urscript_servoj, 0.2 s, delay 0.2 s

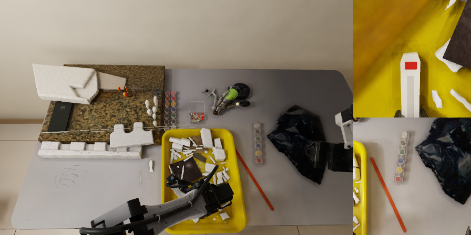R joints -13 76 100 -84 -7 -11, 276 -356 329, 51 0 -86, 0 -100 0, 92. L joints -66 119 82 -59 -12 -113, 177 3 24, 16 19 -97, 72 -69 -1, 14. Camera 75 54 855, 48 -1 -88, 3 -100 2
servoj([-0.2350, 1.3325, 1.7382, -1.4596, -0.1173, -0.2004]) # right
rq_move(0) # right
servoj([-1.1469, 2.0793, 1.4307, -1.0371, -0.2131, -1.9672]) # left
rq_move(217) # left

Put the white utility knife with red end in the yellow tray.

servoj([-0.2273, 1.3225, 1.7266, -1.4540, -0.1169, -0.1994]) # right
rq_move(12) # right
servoj([-1.1469, 2.0840, 1.4209, -1.0290, -0.2131, -1.9672]) # left
rq_move(255) # left
